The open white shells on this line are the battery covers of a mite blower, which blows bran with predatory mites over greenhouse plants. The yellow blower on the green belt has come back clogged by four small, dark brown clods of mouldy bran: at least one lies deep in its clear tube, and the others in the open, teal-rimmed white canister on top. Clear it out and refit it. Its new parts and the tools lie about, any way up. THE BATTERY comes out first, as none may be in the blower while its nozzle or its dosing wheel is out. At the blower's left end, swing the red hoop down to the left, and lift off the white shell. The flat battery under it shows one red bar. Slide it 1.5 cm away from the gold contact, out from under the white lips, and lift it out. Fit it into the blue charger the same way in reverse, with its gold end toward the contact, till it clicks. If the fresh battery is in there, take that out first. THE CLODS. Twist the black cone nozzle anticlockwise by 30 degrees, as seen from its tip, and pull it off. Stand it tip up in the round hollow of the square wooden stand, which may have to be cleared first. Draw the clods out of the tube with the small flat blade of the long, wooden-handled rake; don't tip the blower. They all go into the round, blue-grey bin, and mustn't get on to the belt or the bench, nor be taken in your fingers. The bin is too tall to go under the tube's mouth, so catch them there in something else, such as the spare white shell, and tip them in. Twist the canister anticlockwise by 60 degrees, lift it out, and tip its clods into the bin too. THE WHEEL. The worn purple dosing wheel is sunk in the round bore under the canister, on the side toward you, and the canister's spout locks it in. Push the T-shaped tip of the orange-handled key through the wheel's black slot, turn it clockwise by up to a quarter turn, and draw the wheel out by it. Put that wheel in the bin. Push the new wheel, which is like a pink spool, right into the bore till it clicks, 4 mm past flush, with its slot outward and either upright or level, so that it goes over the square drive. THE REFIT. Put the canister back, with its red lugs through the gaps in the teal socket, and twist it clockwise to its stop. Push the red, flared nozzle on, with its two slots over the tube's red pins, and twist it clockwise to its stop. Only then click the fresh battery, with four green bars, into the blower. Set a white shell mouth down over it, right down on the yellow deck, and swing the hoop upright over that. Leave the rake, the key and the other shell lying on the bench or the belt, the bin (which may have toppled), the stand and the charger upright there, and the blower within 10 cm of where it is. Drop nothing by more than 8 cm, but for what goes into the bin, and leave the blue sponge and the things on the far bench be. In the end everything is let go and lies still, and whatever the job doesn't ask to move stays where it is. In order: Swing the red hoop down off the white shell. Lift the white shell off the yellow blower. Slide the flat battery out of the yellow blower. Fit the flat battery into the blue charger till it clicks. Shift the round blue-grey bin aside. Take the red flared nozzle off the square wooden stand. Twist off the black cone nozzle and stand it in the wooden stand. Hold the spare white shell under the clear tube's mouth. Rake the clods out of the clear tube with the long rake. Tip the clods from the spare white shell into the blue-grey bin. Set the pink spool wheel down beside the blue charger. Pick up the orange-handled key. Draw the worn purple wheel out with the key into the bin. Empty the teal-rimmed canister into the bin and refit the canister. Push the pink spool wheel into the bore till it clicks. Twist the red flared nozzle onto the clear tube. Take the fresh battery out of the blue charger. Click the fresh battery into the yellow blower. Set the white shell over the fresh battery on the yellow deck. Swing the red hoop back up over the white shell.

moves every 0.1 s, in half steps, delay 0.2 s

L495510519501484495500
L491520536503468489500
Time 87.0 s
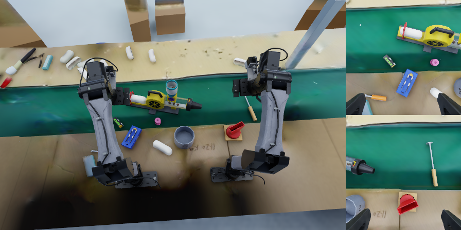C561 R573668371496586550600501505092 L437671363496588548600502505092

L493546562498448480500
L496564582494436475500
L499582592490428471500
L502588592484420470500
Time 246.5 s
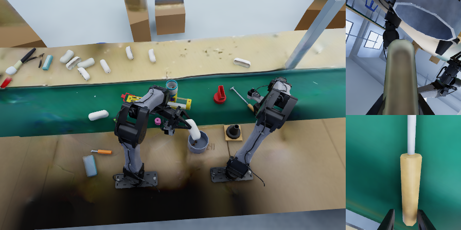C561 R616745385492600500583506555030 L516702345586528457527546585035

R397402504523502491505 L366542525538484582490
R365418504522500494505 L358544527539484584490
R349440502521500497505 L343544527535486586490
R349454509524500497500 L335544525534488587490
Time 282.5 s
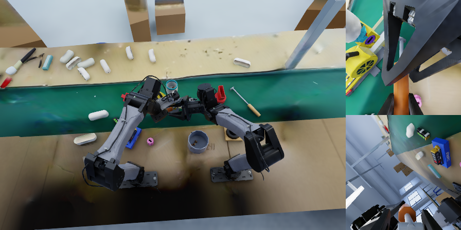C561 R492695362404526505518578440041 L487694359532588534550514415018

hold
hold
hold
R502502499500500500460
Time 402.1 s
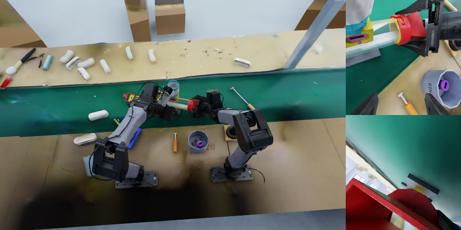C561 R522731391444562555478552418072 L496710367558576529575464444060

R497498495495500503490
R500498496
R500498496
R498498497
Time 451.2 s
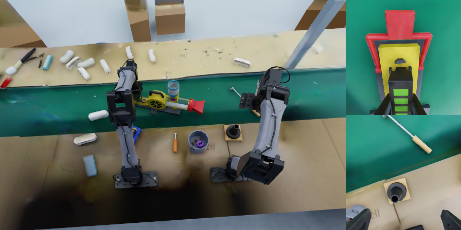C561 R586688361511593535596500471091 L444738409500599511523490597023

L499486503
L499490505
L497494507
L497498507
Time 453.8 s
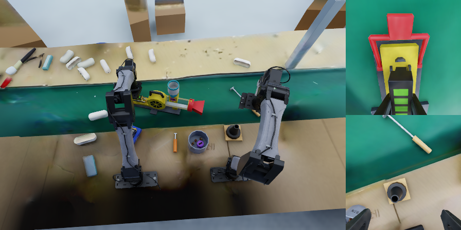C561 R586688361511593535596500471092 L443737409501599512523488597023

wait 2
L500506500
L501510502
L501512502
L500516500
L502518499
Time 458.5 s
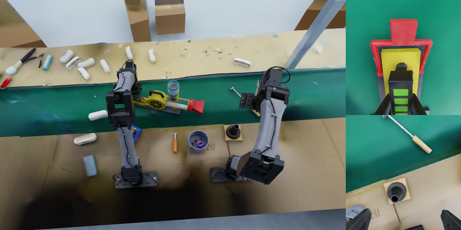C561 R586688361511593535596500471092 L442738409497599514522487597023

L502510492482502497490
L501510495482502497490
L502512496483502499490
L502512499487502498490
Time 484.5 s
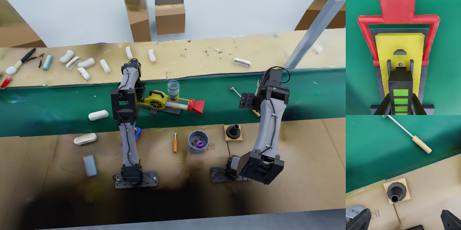C561 R586688361511593535596500471092 L447740408500600500524500597023

L501500497500500500508
L500500496
L500498496
L499496498
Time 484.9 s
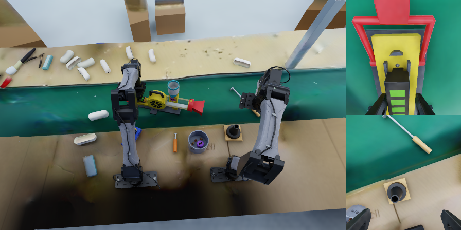C561 R586688361511593535596500471092 L447740409500600501524499597036

L501480490496500500500
L500464481493500500500
L495448484493498500500
L492436486496496500500
L461434482499486498505
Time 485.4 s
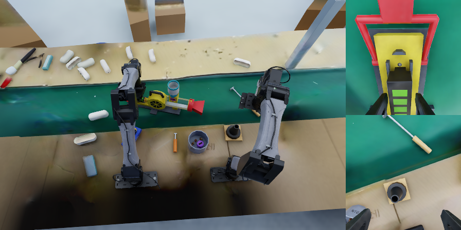C561 R586688361511593535596500471092 L447739409500600500524500597036

L429442468499478498505
L386456454497470499507
L348466445497464499500
L335486431495462499506
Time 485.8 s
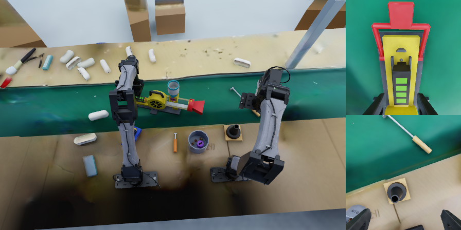C561 R586688361511593535596500471092 L443733409500600502519498598041

L337502427493464500500
L346504427496468500507
L352498433501470502505
L361496436504472502506
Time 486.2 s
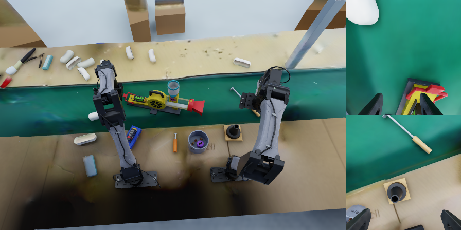C561 R586688361511593535596500471092 L417733399500600499496501600049

L370492443505474504500
L399492456505480504500
L424492466504486502500
L455492483504494502500
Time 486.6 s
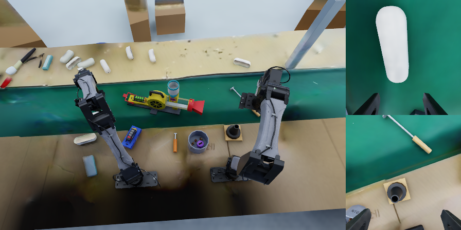C561 R586688361511593535596500471092 L396735388501600498477502597056

L474492495
L482492501
L482492501
L482492501
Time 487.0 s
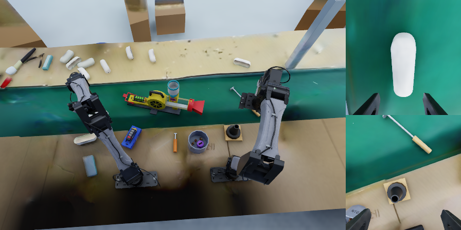C561 R586688361511593535596500471092 L390735385501600498472502596056

L485492502
L487496501
L493498500
hold
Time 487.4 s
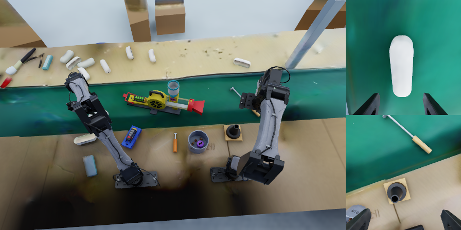C561 R586688361511593535596500471092 L389734385501600499473501596056

hold
hold
L491516508505500504500
L481534516510498505500
L484556512509498504500
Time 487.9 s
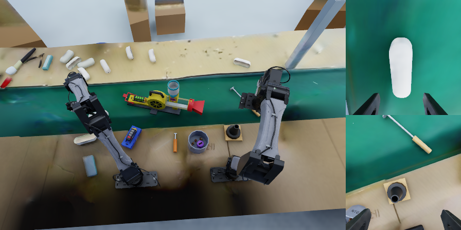C561 R586688361511593535596500471092 L388734385500600500473500596056

L491572501
L503574489498498497500
L511574484492500495500
L512558486491500493500
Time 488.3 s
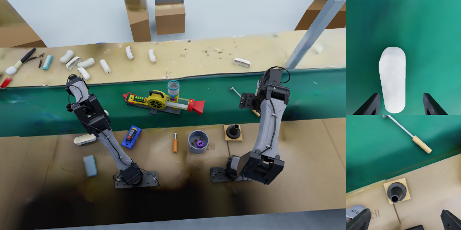C561 R586688361511593535596500471092 L385740387497600504472495596056

L511548487491500493500
L512538488494500494500
L511534487494500494500
L512532486492500495500
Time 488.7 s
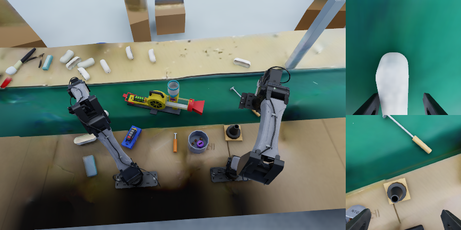C561 R586688361511593535596500471092 L385744387497600504472495596056

L512530486492500495500
L511528487494500494500
L508522490495500496500
L506512494
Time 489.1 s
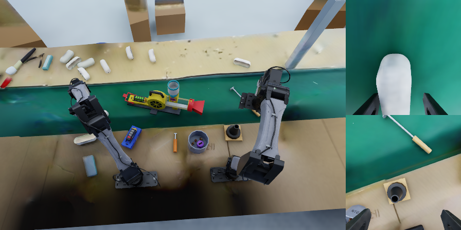C561 R586688361511593535596500471092 L386745386498600503472496596056

hold
hold
hold
hold
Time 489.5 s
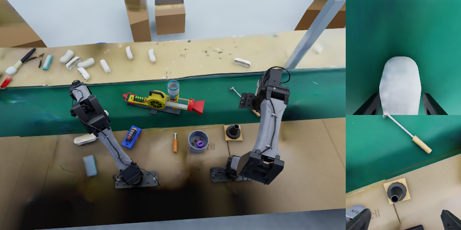C561 R586688361511593535596500471092 L387748385499600501472499596056

L501498502500500500460
L501498502500500500460
L501498502500500500464
L501498502500500500466
L501498502500500500466
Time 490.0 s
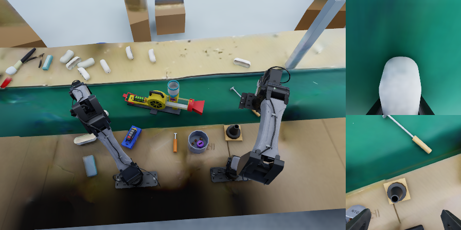C561 R586688361511593535596500471092 L387748385499600501472499596035

L501498502500500500466
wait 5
L504482495496500498490
L509466488495500496490
L509450488495500496490
L513440487495500496490
L532428499496508498490
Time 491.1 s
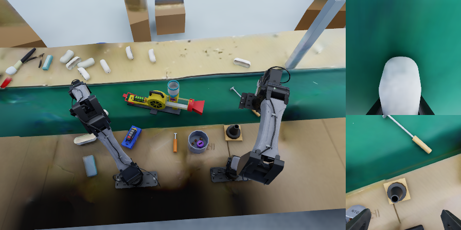C561 R586688361511593535596500471092 L386747385500600501472499596035

L550418510497514499490
L591416527498522501490
L626412546499530503490
L648416556502534503490
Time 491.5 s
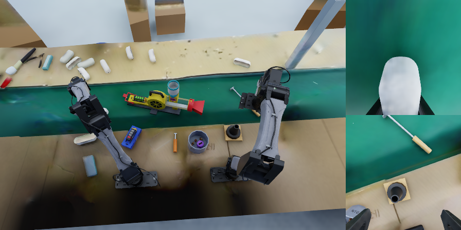C561 R586688361511593535596500471092 L390742386501600498474502597035

L651422561502532503490
L648426551505528504490
L644428546505526504490
L642442538503528505490
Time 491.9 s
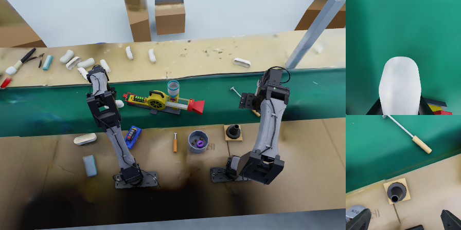C561 R586688361511593535596500471092 L414735397501600499496501600035

L636448540503530505490
L607474534503526505490
L580504529499522505490
L538538505491510505490
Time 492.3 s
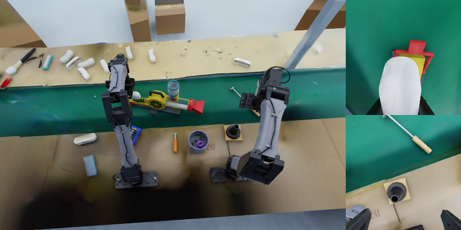C561 R586688361511593535596500471092 L435729407500600504513496599035

L511552491489504504490
L494534487491500505490
L493520492496498505490
L495512496
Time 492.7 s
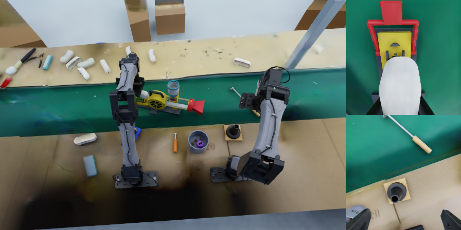C561 R586688361511593535596500471092 L447731410500600503524497597035

L495512496
L493512497
L493512497
L493508497
L495506499
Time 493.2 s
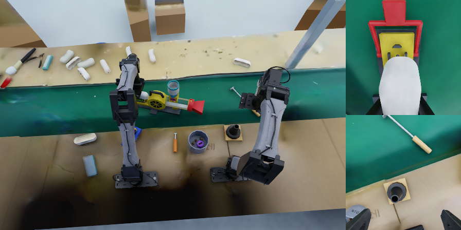C561 R586688361511593535596500471092 L447732410499600502524498597035

L496504500
L497502502
hold
hold
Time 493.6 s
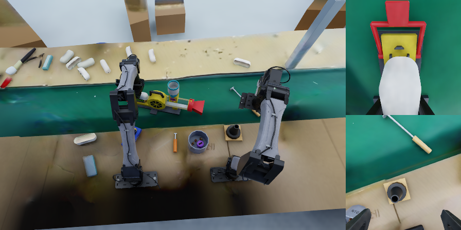C561 R586688361511593535596500471092 L446733409498600502523499597035

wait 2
L500502500
L499506498
L499508498
L499508498
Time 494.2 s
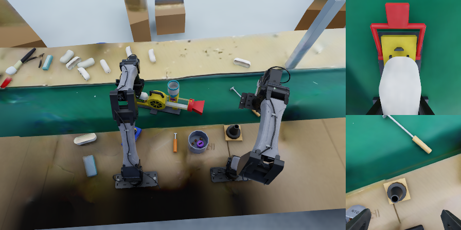C561 R586688361511593535596500471092 L446734409498600502523499597035

L498504501500502500490
L498504501
L497506499
L497508499
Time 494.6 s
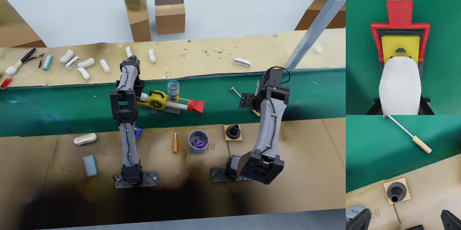C561 R586688361511593535596500471092 L446735409498600501523500597035

L496506500
L496504500
L494508501
L494512501
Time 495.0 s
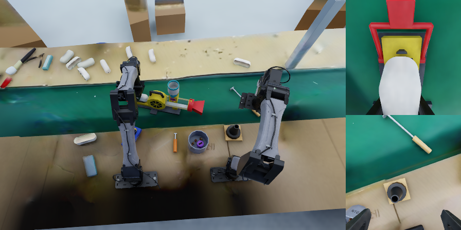C561 R586688361511593535596500471092 L446737409498600501523500597035

L493512504
L492514502
L494512501
L494506501
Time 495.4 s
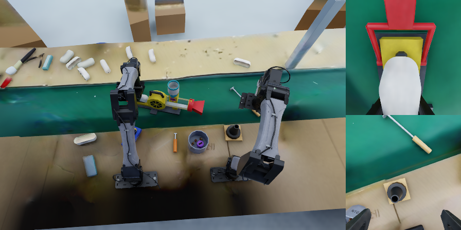C561 R586688361511593535596500471092 L446738409498600501523500597035

L493502504
L492500502
L493500500
L493500500
